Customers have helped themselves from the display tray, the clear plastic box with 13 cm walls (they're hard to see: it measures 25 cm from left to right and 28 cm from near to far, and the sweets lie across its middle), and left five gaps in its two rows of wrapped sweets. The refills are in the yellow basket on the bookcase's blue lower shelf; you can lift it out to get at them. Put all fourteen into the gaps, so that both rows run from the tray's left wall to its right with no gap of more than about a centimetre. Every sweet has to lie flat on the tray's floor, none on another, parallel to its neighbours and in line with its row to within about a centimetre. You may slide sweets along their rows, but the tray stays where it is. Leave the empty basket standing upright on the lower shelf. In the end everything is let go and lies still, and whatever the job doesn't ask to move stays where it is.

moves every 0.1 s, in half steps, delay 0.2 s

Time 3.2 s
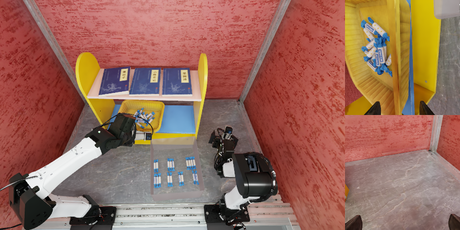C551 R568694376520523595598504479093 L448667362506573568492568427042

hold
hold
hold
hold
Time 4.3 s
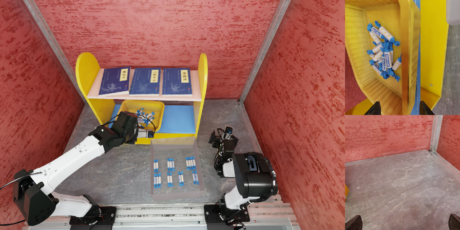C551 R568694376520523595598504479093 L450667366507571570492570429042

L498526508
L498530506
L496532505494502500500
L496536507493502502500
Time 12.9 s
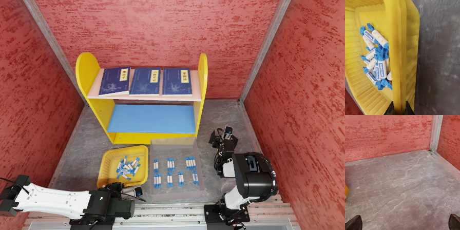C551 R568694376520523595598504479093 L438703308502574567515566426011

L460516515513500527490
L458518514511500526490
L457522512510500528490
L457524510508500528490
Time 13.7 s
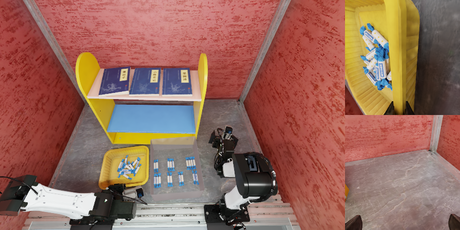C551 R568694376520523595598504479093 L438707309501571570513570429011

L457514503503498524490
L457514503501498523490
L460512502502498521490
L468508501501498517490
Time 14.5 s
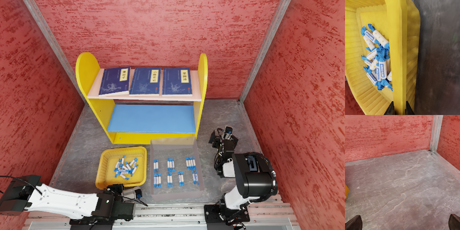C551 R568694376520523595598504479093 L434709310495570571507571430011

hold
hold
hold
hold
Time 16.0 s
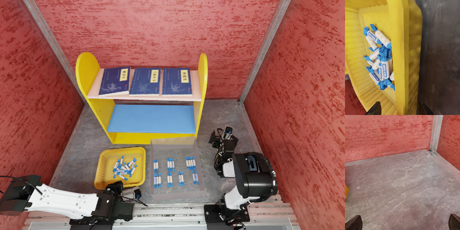C551 R568694376520523595598504479093 L433709310494569572505572431041

L505478476
L507456456
L509432459492486493500
L494424473484468491500
L480442490478454491500
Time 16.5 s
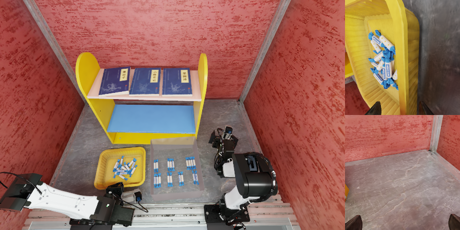C551 R568694376520523595598504479093 L436704306498569572504572431041

L476462495473452492500
L478484495471454491500
L485494493471454487500
L497498495470456482500
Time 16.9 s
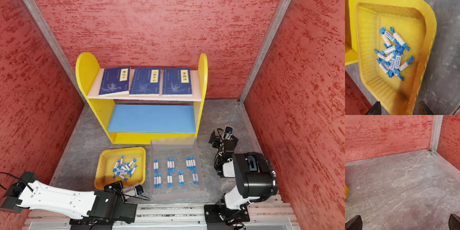C551 R568694376520523595598504479093 L437694306490575566524566428041

L506500495471456478500
L513502500472458477500
L518502502472460475500
L525502508474460469500
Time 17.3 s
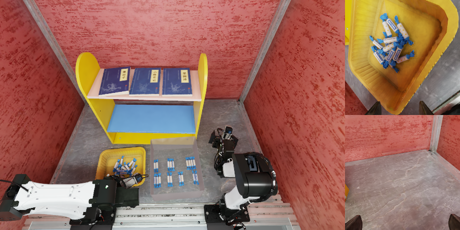C551 R568694376520523595598504479093 L436691308483583554546555430041

L532502512475460465500
L536500518478460462500
L539498523479462460500
L541494530481462459500
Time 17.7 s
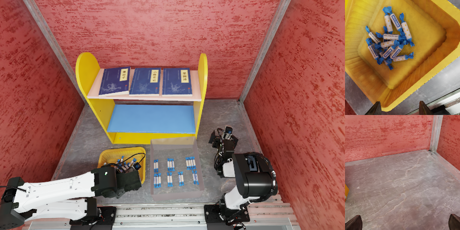C551 R568694376520523595598504479093 L437690311483589542566542438041

L543492536484462457500
L543490543488466457500
L541490542490470457500
L537490535493476462500
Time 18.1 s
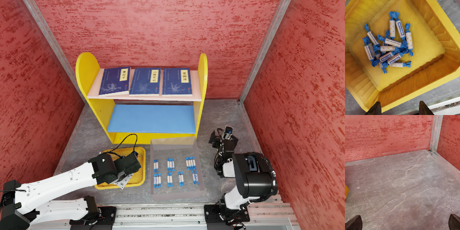C551 R568694376520523595598504479093 L439689317488594533584527452041

L537488530496482467500
L535490528497486470500
L532490527498488474500
L530490524500490475500
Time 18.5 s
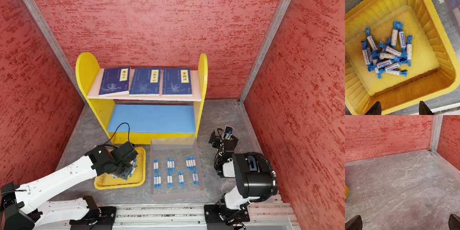C551 R568694376520523595598504479093 L440688323495596529592515464041

L530490524501492477500
L528488523501492477500
L528488525501492477500
L528488523500494479500
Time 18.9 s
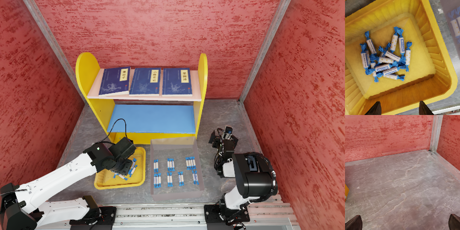C551 R568694376520523595598504479093 L440687325499596528595510470041

L528490517502496482500
L528492511501500484500
L526492510502500486500
L524492510502500486500
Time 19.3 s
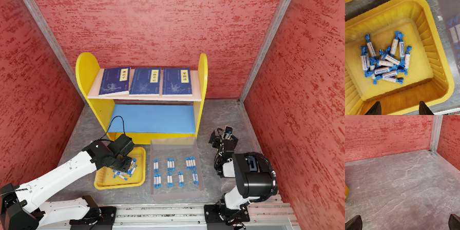C551 R568694376520523595598504479093 L440687327501596528596507473041

L524492510502500486500
L522494509502500488500
L515496507500500492500
L509498505
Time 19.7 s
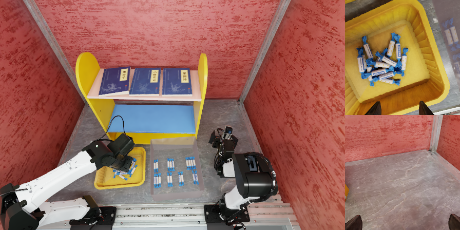C551 R568694376520523595598504479093 L442686328505596528596504473041

hold
hold
hold
hold
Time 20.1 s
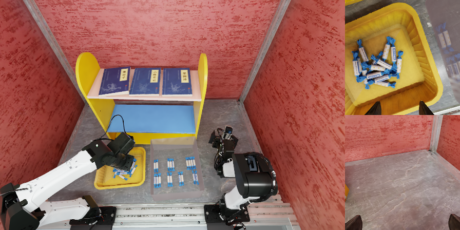C551 R568694376520523595598504479093 L444686329508596528596500473041

hold
L478516516502490501479
L460532534502480501479
L446548546502472501489
L459546529499482504500
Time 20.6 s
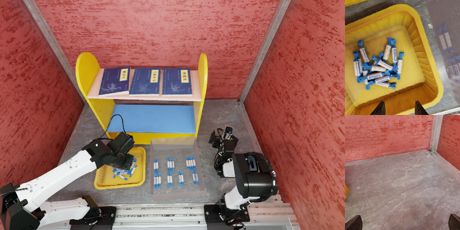C551 R568694376520523595598504479093 L442686330507595529597500476026

L463548530499484502500
L461546536499484502500
L454552540499480502500
L463546532499486502500
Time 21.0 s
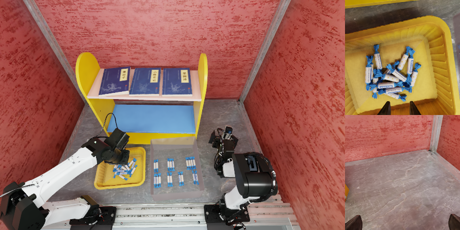C551 R568694376520523595598504479093 L435691337503595530600500491021

L474546521499492502500
L483542514500496500500
L485544508
L488540505499500502500
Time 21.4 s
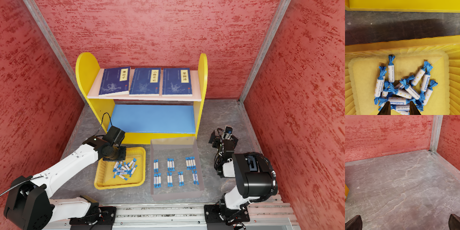C551 R568694376520523595598504479093 L429697343499595531600500502021

L491534501
L492530500499500502500
L490530499
L488532498497498503500
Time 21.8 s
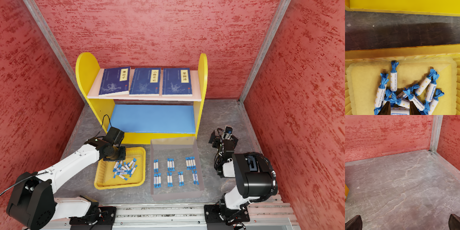C551 R568694376520523595598504479093 L428701345499595531600499505021

L489532496
L491528495
L492522491
L495518490
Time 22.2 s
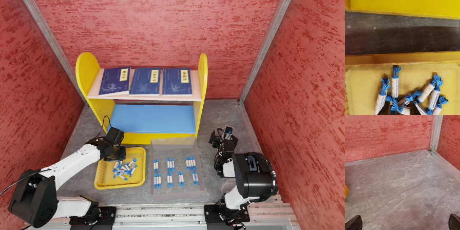C551 R568694376520523595598504479093 L427704346499595531600499507021

L493516487
L493518487
L492518485495502503500
L493514487
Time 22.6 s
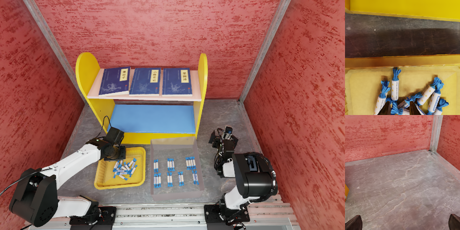C551 R568694376520523595598504479093 L427704347499595532600499507021

L496508492
hold
hold
hold
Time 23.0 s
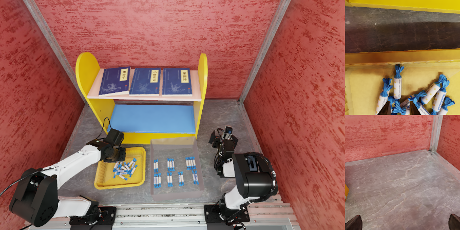C551 R568694376520523595598504479093 L426706345498595530600500506021

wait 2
L500504500506504500500
L499508502514508502500
L499524502512506502500
L501526509513504500500
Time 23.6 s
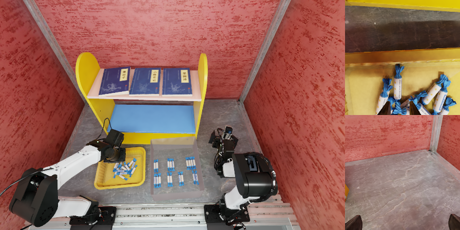C551 R568694376520523595598504479093 L425707345498595530600501505021

L503524518513502500500
L503514518511502499500
L503514516508502500500
L504514514506500500500
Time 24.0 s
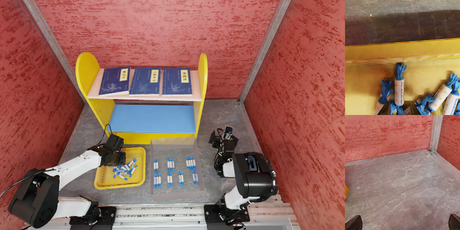C551 R568694376520523595598504479093 L425713343499595533600500503021

L503516509
L502512507
L501510509
L501510509
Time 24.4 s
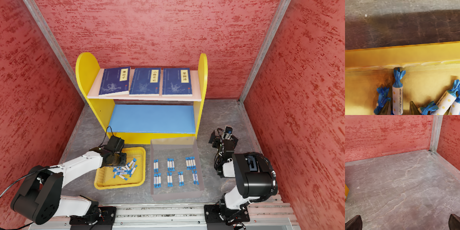C551 R568694376520523595598504479093 L425716344499594534600500503021

L502514507
L501516504
L502510507
L502504507
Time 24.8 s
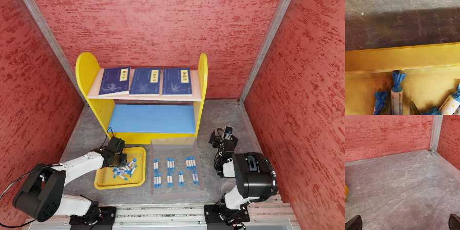C551 R568694376520523595598504479093 L425718344499594534600500503021

L502498507
L500498506
L501498504
hold
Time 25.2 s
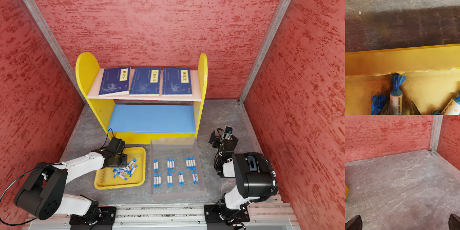C551 R568694376520523595598504479093 L425719345499594534600500503021

hold
hold
hold
L499500502501500503487
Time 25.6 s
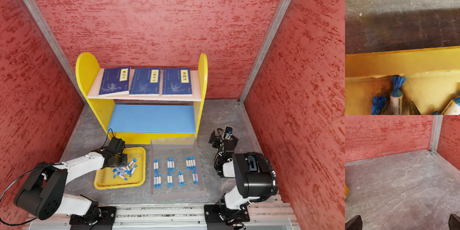C551 R568694376520523595598504479093 L425719345499594535600500503021

L500500500502500501487
L500500500500500500493
hold
hold
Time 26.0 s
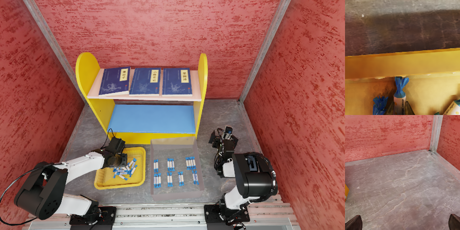C551 R568694376520523595598504479093 L425719345498593535600501503011

hold
L502496501503500499506
L501494503
L503476503509500497500
L503458505519500493500
L511430497514498494500
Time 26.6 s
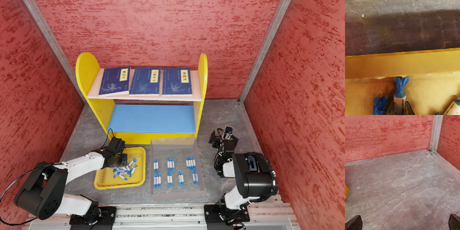C551 R568694376520523595598504479093 L425719345498593536600501503011

L519408491505498497500
L539404476492496500500
L551400466487492502500
L554406448482490503500
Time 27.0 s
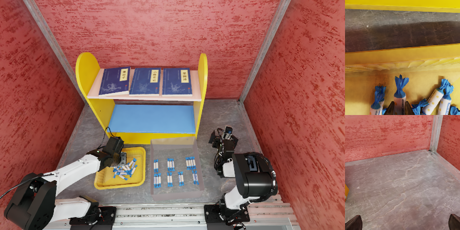C551 R568694376520523595598504479093 L428709345501591542600498502011

L547412437479486506500
L541412435479484506500
L539416437479484508500
L515448450481484509500
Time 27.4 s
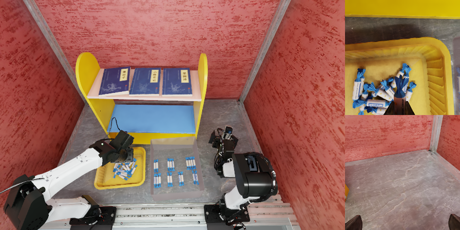C551 R568694376520523595598504479093 L441693341503592538600497501011

L490478463484486510500
L474498475488488511500
L478498485491492508500
L486496491494494505500
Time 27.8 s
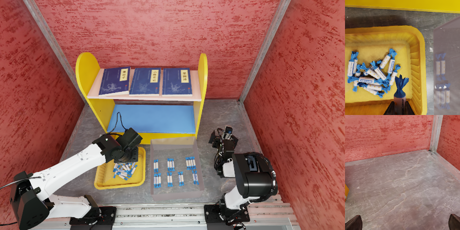C551 R568694376520523595598504479093 L447685336500595532600498505011

L489494495497496503500
L492492498
L496494501
L497496503
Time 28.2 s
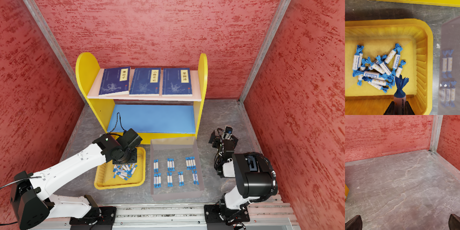C551 R568694376520523595598504479093 L445685334498595530600500507011

hold
hold
hold
hold
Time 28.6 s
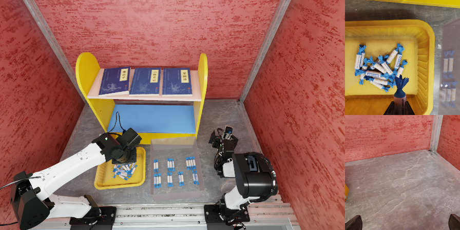C551 R568694376520523595598504479093 L445685334497595530600501508011

L529486494
L556476488
L576466484
L562476484
L555490479497494503500
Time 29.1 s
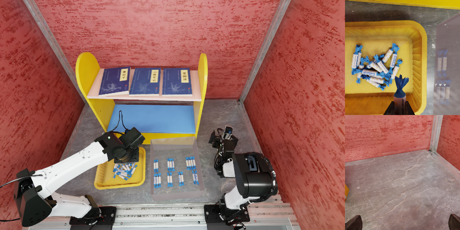C551 R568694376520523595598504479093 L450682334498595531600500507011

L558498476496494505500
L573502475496496505500
L562502477
L557510480497494501500
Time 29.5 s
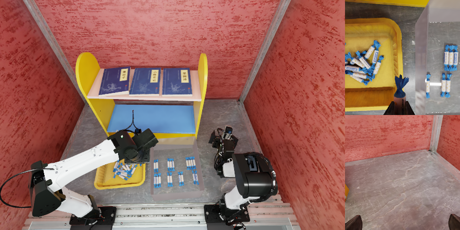C551 R568694376520523595598504479093 L462679332498595531600500506011

L559516479499494502500
L572522476
L561522479
L556532482
